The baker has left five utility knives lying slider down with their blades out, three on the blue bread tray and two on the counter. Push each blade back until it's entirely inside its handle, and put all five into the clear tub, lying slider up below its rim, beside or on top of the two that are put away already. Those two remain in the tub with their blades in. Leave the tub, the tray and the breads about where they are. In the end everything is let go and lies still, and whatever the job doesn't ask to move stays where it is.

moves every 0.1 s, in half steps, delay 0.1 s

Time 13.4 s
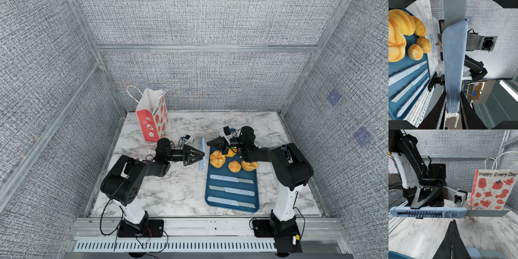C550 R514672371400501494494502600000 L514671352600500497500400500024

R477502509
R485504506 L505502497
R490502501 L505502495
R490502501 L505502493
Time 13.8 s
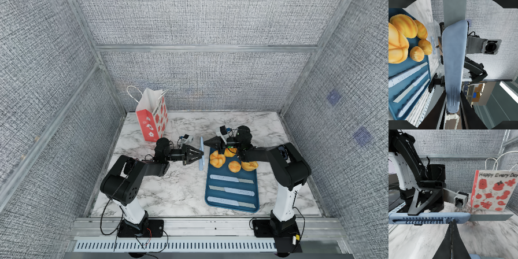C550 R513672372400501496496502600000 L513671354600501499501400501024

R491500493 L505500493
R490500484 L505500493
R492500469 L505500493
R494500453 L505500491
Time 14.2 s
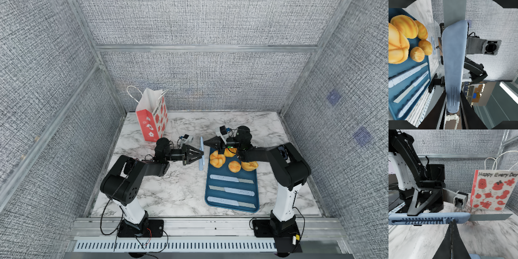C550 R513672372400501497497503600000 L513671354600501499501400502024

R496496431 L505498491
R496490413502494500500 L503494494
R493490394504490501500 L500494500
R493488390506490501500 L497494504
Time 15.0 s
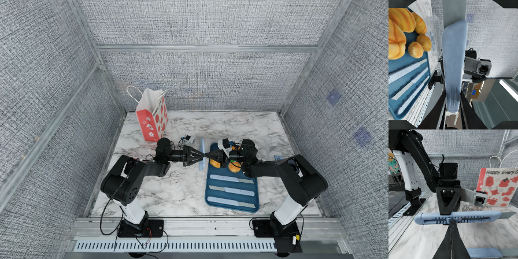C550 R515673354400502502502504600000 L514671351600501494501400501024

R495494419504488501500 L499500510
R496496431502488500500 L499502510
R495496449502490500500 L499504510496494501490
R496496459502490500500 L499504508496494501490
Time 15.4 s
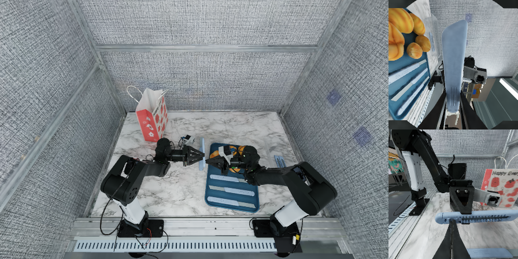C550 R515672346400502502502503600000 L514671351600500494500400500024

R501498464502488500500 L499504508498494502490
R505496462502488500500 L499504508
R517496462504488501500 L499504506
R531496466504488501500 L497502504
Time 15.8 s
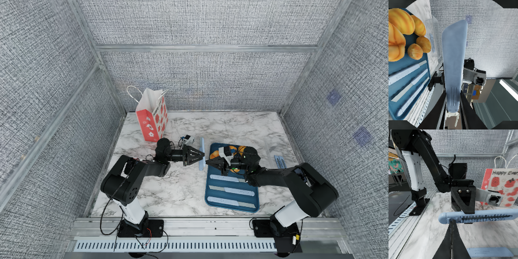C550 R515672345400502503503504600000 L514671352600500497500400501024

R530494470478488501500
R523494477451488501500 L497502494
R514494490411492500500 L498500488500508500490
R506496499383496500500 L498498486502510498490
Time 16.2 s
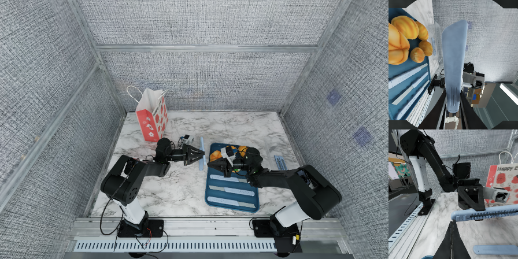C550 R517672342400502497498517599000 L514672354600501501501400502024

R505496507363498499540 L498498486502510498490
R504496513355500498540 L498498488502508498490
R504492515351500497531 L499498490502506498490
R504488515351502499507 L499498494
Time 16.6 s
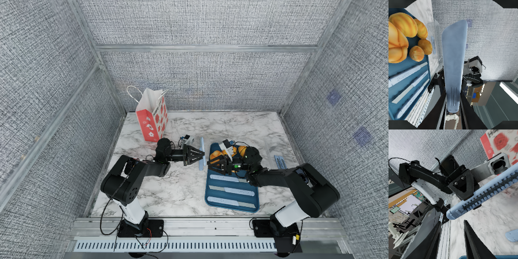C550 R517673342400501496498579562043 L514671353600501498501400501024

R504490513367502498500
R506494513383502498500
R507494509423500499500
R507494507456500500500 L500504500
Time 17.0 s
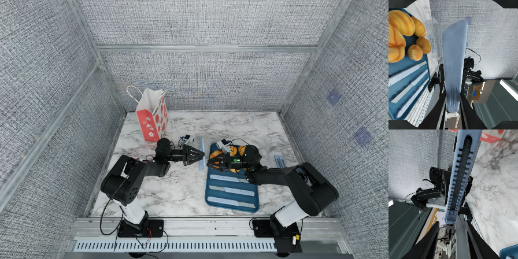C550 R517672343400501497500600507046 L514671352600500497500400500024

R508494503480500501500 L500504502
R506492503492500503500 L500504502
R508492503 L502502502
R508490503 L502502502
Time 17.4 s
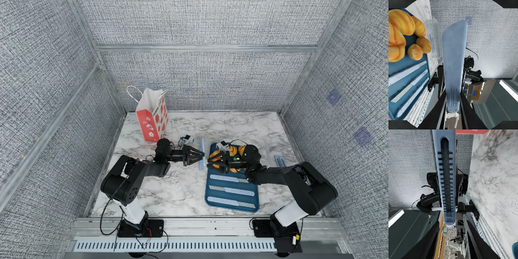C550 R517673343400501496501600496046 L514671352600500497500400500024

R506490503506500503500 L500502502
R504490501506500503500 L499502504
R500492498506500501500
R500494498
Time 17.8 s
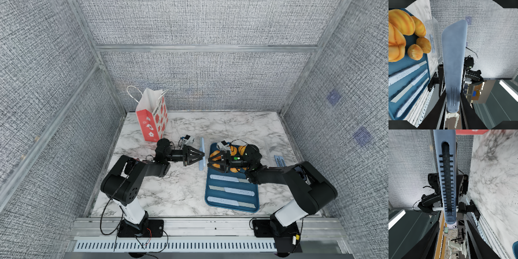C550 R517672343400500496500600496046 L514671352600500497500400501024

R500496500
R500496500
R500496500
R500496500
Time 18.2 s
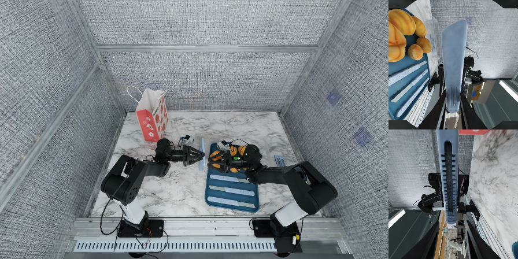C550 R517672343400500496500600497046 L514671352600500497500400501024

hold
hold
hold
hold
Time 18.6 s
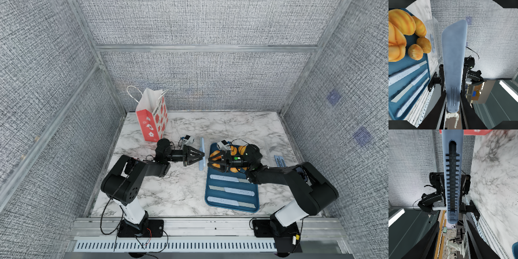C550 R517672343400500496500600498046 L514671352600500497500400501023

hold
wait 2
R486500502502502500500
R471500504
R462500501504500501500
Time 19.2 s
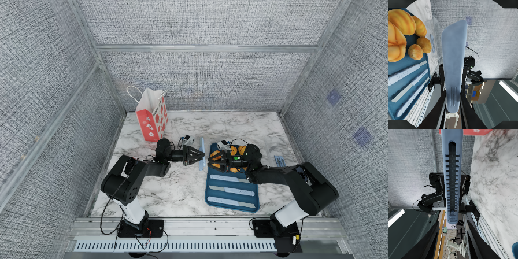C550 R517671344400500497500600498046 L514671352600500497500400501023

R458506500
R469516502
R479518503496500497500
R489518505
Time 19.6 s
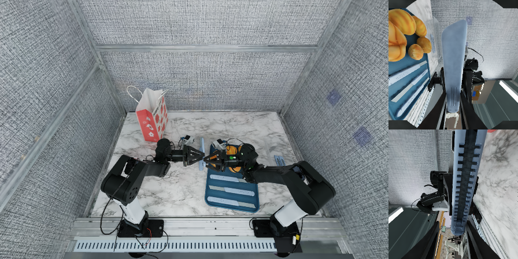C550 R512670343400499495499600501046 L514671352600500497500400501023

R491516505
R494516503496502497460
R494516501496502497460
R494508501500500500475 L500506498
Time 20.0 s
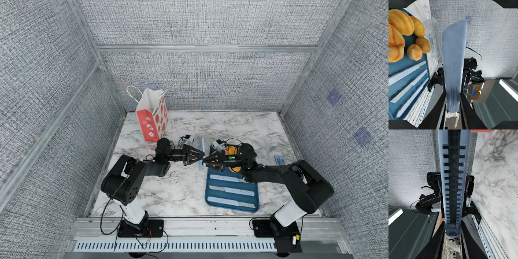C550 R511671343400500496500600499024 L514670352600500496500400500023

R494506499502500500477 L500506498
R494506499502500500477 L498506500
R496504499502500500477 L498506500
R496504499 L498506500496498501523
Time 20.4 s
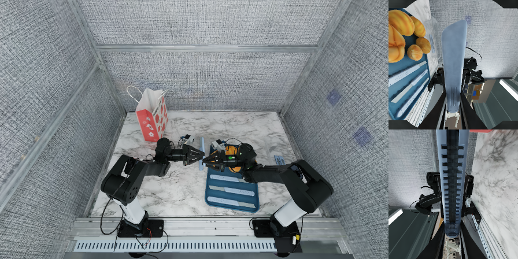C550 R511671343400500496500600499024 L514671352600500496500400500023

R496504499 L498506500496498501523
R514506502500506498490 L479514507491488505521
R537506507498512498490 L458520510489478509500
R585526510497530490490 L445534515483462520500
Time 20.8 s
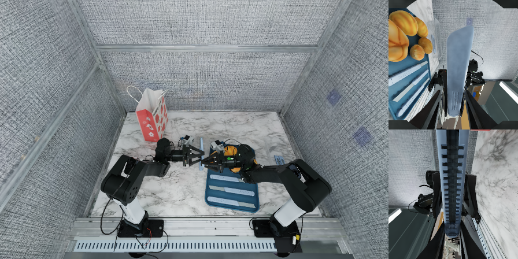C550 R510672343400500496500600500024 L513673353600502499502400504045

R625544513497546479490 L438536522484450530500
R650546509503560466490 L458542522486454542500
R651550503509564453490 L474558525483462552500
R650560495507560436490 L488572525479472564500
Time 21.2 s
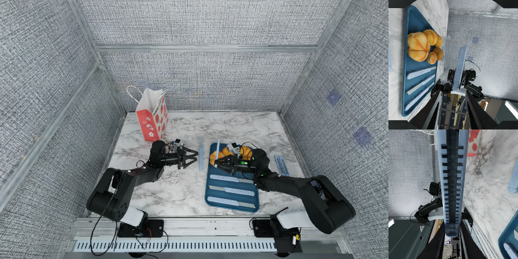C550 R531674345404509525511599505024 L504679356595519523516403517045

R651580491498558425490 L495570523480480570500
R653602487486552413490 L496560518485492579500
R654604481479546406490 L490560513486498583500
R653590475473532401490 L486564510483508591500
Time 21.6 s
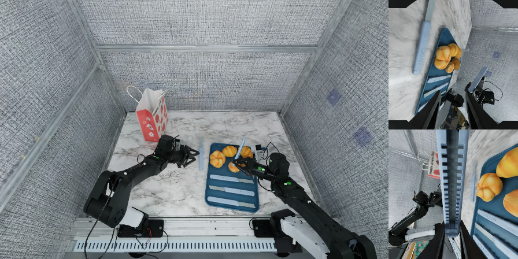C550 R550677347421532552541591506024 L506685361583548528541413526045

R654582467468522399490 L481572503481516594500
R653572461461508402490 L478568499478526598500
R651568457453500403490 L472562496480534600500
R648564452442486409490 L471554494478542602500
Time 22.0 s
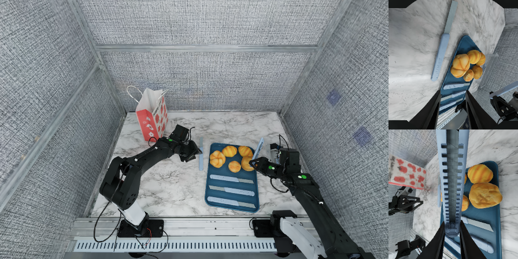C550 R574683348455567559578561491024 L507693367557580519575440527045

R644554449437478416490 L467548491476550602500
R642542451431468430490 L473542494477550592500
R636538450426460439490 L477534495478548582500
R619526456429460458490 L484524496484536558500
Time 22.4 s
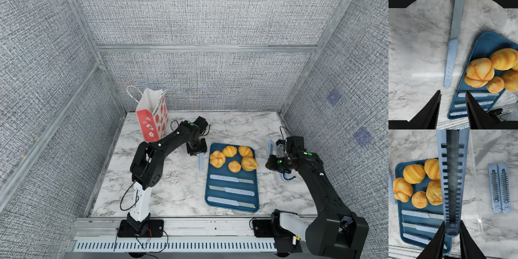C550 R597689348486593533597520485024 L510700372520598504597480511045

R601522460433464471490 L496514499491526537500
R568514463450476485490 L489504492493516521500
R541508467464486495490 L487496490494508513500
R517500466478494501490 L488496488495506509500
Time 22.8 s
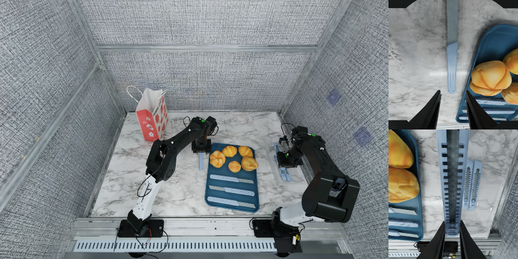C550 R613693350500600507600500499024 L511703374503600500600497499045

R503498464483500506490 L491496489495504507500
R497498465485504506490 L495500491495504505500
R495498467487506506490 L497500492495502503500
R495498467487506506490 L499500494
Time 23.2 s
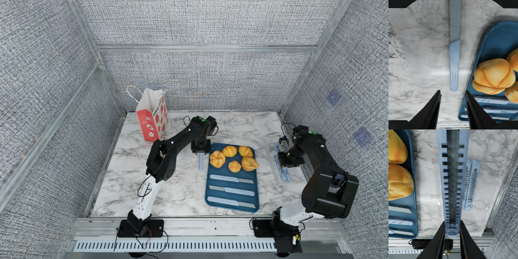C550 R615693350502600504600498503024 L510702373501600499600499498045

R494498469489506509490 L499500494
R494496473491506507490
R495496479493504505490
R494498487495502503490
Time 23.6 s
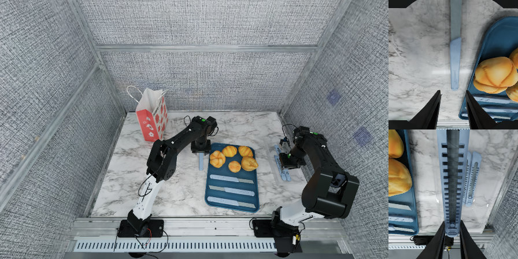C550 R615693347500600500600500501024 L509703372500600498600500497046

R495498495
R496498499
R498498502
hold
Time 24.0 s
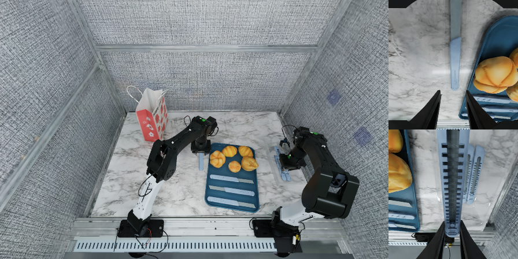C550 R615693346499600498600501501024 L509702372500600498600500497046

hold
R511512520506502499490 L507512505504500499500
R523526538510500497490 L513524508507500495500
R526572542511502495490 L512548502505500497500
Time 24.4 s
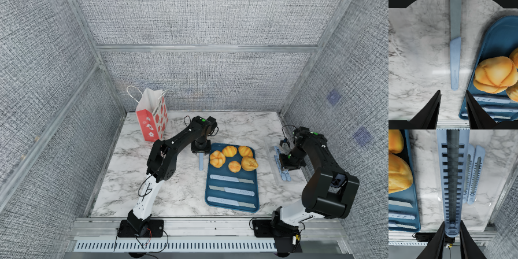C550 R615693346499600499600501500024 L510703372500600498600500497046

R523618540506500497490 L509566495
R508630517500498500490 L505560495
R500616502496498499490 L505552497502500498500
R498574502498498500490 L504540501
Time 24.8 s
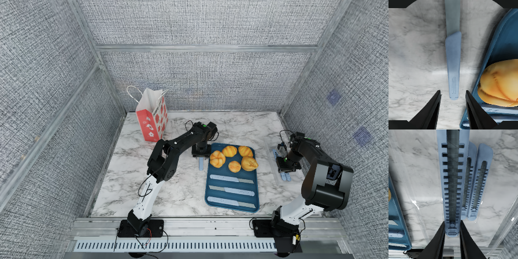C550 R617708349499600498600501499024 L510712371500600497600500496046

R496548497498498500490 L502532502
R496528499 L498532498500498500500
R495522495 L497530495
R495520493 L497522495
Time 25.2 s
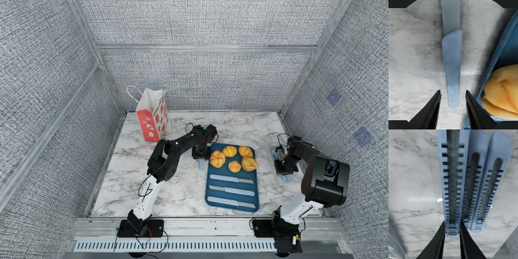C550 R617714349499600499600501499024 L511716371500600498600500496046

R495520491 L497516495
R495520489 L497512495
R493520489 L497510495
R495516489 L497510495
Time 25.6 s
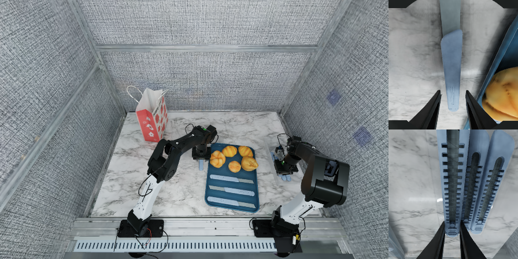C550 R617714349499600499600501499024 L511717371500600498600499496046

R495516489 L497510494
R495516489 L495510495
R497516490 L497506495
R495516489
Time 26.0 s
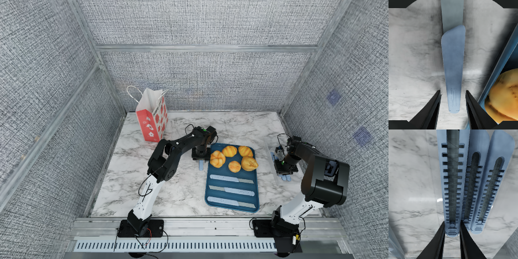C550 R617714349499600499600501499024 L510718370500600498600500496046

R495516489
R495516489
R497516490
R495516489
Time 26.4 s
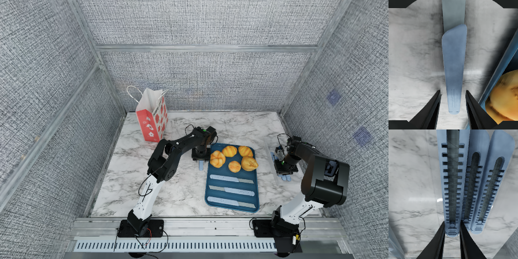C550 R617714349499600499600501499024 L510719370500600498600500497046

R495516489
R495516489496500501514 L500498500500500500460
R497516490496500501507 L500496500500500500460
R495516489496500501506 L502498500500500500475
R499516490 L502498500500500500478
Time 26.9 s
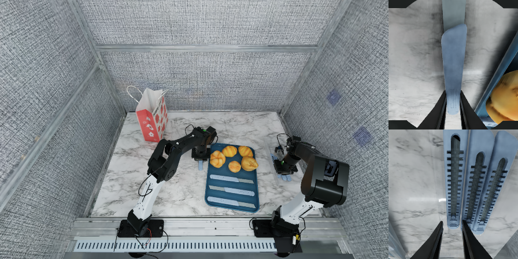C550 R617714350499600499600501499032 L510719370500600498600500497023

R497516490 L502498500500500500478
R497516490 L500498500500500500478
R495516489
R491496475490500503500 L508480503501498496490
R487478462483500506500 L515464506501496492490
R485428464483500506500 L532426517509480461490
R485380466485500508500 L545396522516466430490
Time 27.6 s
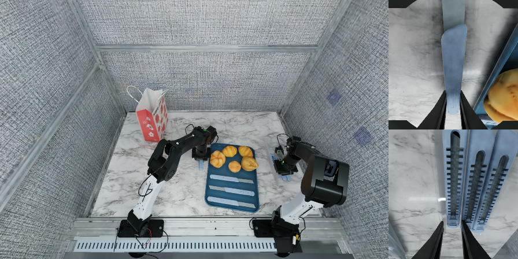C550 R616713348498600496600502499031 L511717370501600498600499498023

R475340509513500508500 L539378513519456408490
R459324535537500511500 L533362523525452394490
R412358548561492525500 L531368523525460390490
R375396559578482535500 L536376517526468388490
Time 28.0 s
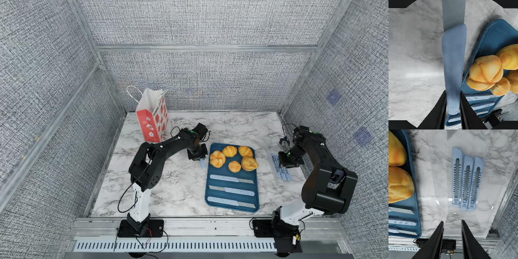C550 R614692352495600506600505499031 L511705367534594507592465518023

R351426556585472544500 L537382507523482390490
R348436562590468549500 L536376501525490390490
R353432566592462551500 L533366495529502393490
R353426568594458551500 L528360488533510396490
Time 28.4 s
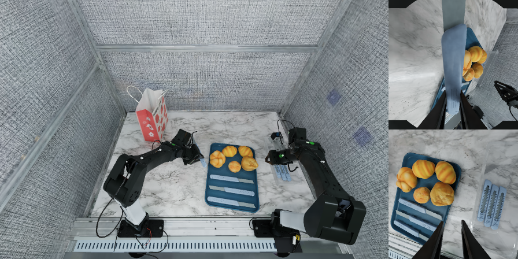C550 R590685356469586541595524521031 L512695363573565520559425529023

R354420564592450553500 L525358479536522402490
R352412560590444553500 L518360470539530409490
R355408556590438553500 L514362460542540417490
R354402550590432551500 L507364450543548425490
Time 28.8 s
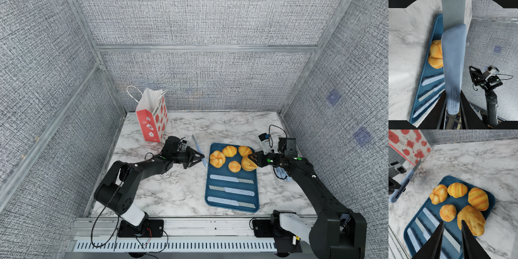C550 R568683362439558554578534552031 L514685358594530518526406522023

R353406542586426550500 L504384454541548439490
R354406534586420548500 L498414457535544454490
R357406526584414546500 L494444469528532470490
R362406517585412544500 L493460479523522481490
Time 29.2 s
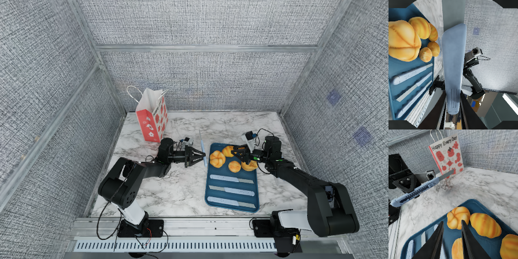C550 R548681368414530541549533581031 L515676354600508504507401511023

R376410517578420537500 L492470487520514489490
R390414519570430532500 L491476491517508492490
R423430514555450524500 L493480495515506492490
R450450513538468515500 L492480497515504494490
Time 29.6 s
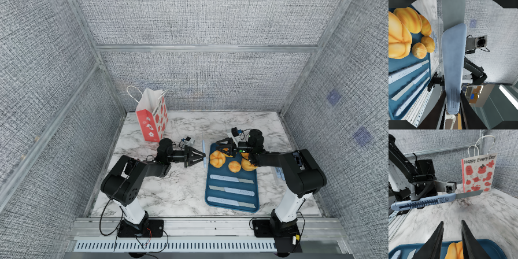C550 R526677374400506506507513599031 L515673352600503498503400507023

R475464503525482510500 L492482499515504494490
R488468502517490506500 L492484499513502494490
R496472501514496504500 L494484499513502496490
R497476504512498504500 L496490497508502497490
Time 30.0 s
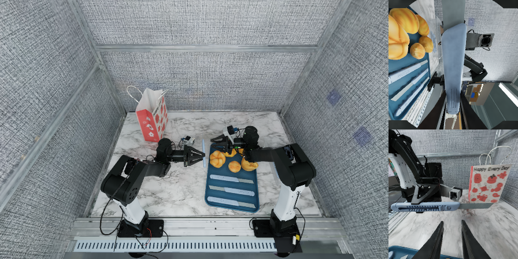C550 R523675374400503499499507600031 L514672352600501497502400504023

R497478506512500504500 L498496498
R497480506512500504500
R499482506510500503500
R499488504506500503500
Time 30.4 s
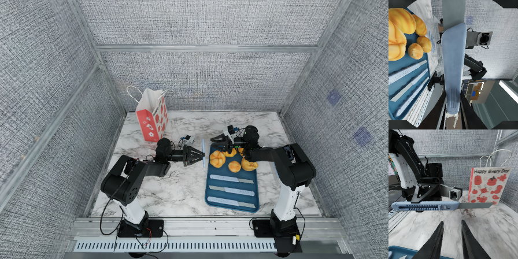C550 R522673374400502498498504600031 L514671352600501496501400502023

R500494502
hold
hold
hold
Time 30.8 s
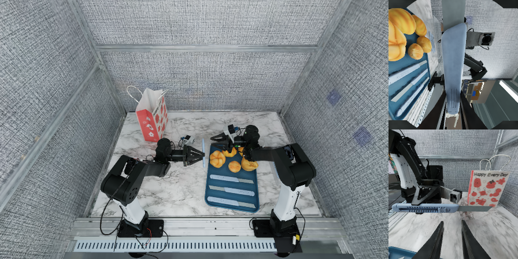C550 R522672374400501498498502600031 L514671352600501496501400501023

hold
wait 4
R491502495500500500470
R481502489500500500470
R460504482500498500489
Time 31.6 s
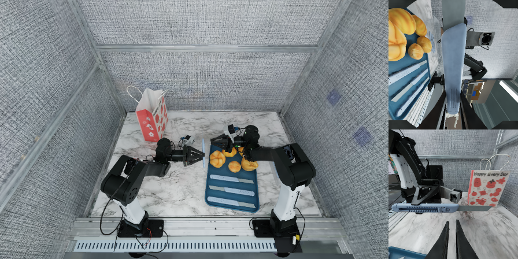C550 R522672374400501498498502600006 L514671352600501496501400502023

R439504477
R441504486498500500500
R454504498
R477502509
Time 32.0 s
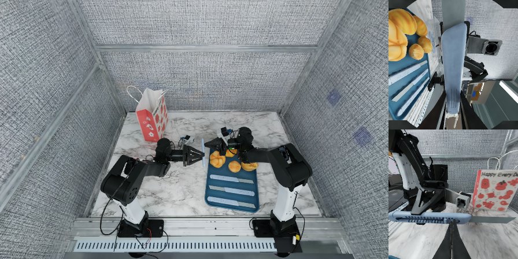C550 R514672370400501494494503600000 L513672353600501497501400502023

R485502504 L505498497
R488502500 L505498493
R488502498 L505498493
R489502492 L505498493
R488502484 L505498493
R490502468 L505498491
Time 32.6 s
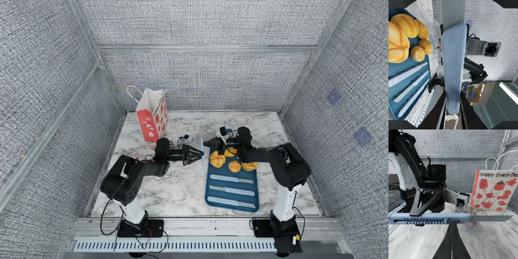C550 R513672371400501496496503600000 L513672354600501499501400502023

R492502453 L505498491
R496498429 L505496491
R494494410 L503492494505502497490
R493492394502490500500 L500492500506498497490
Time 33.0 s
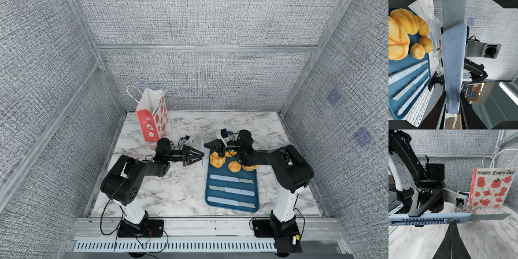C550 R514673367400501503503504600000 L513672352600501496502400504023

R489492387502486500500 L499492508506496497490
R492494386502486500500 L499494508504496499490
R493496388502486500500 L501494510504494499490
R495498394502486500500 L501498510
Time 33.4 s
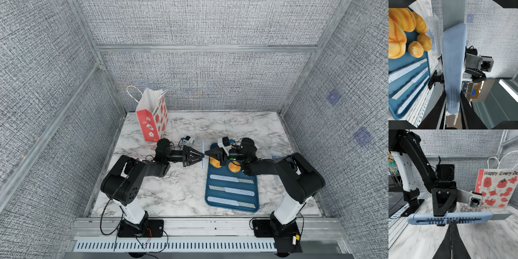C550 R514672355400501503503504600000 L513672351600501494501400502023

R495498402502488500500 L501498510
R495500419500488500500 L501500510
R496500431500488498500 L501500510
R495502447500488498500 L501502510
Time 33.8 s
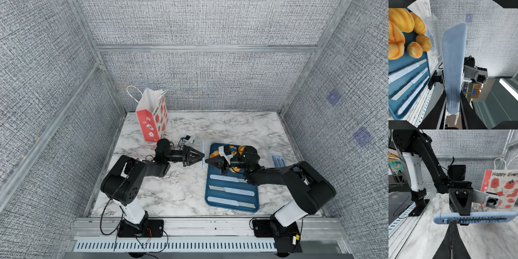C550 R514672346400501502502503600000 L513671351600500494500400500023

R496502457500488498500 L501502510498494502490
R499502462500488498500 L501504510498494502490
R505502462500488498500 L501504510
R517504462500488498500 L499504508
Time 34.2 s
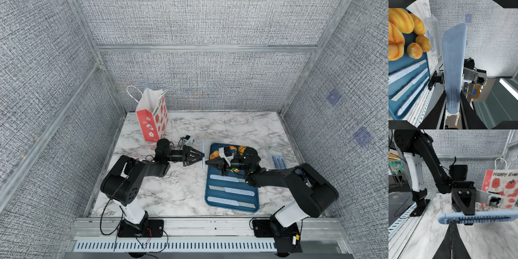C550 R515672345400501502502503600000 L513671351600500495500400500023

R531504466500488500500 L499504508
R528502470474488500500 L497504506
R524502473448486499500 L493502505
R513498478411488500500 L491500505
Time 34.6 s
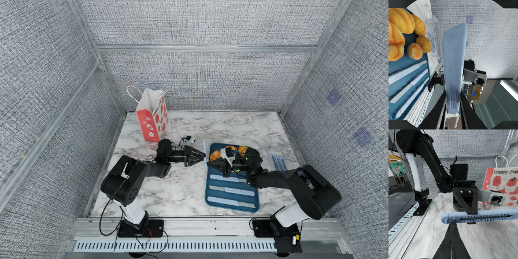C550 R517673342400501499499513599000 L515671352600501498501400501023

R507496493383494500500 L492500497498506500490
R506494501365496499540 L493500491498508500490
R505494509355498498540 L498502488498508500490
R504494513351498497532 L500502488498508500490
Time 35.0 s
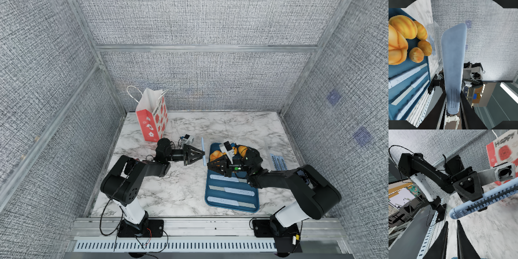C550 R517673341400501496498567575039 L514671354600501500501400501023

R504494515349500497507 L500502488498506500490
R506496513365500497500 L499502492
R507498511383500498500 L501502496
R507496509421500499500
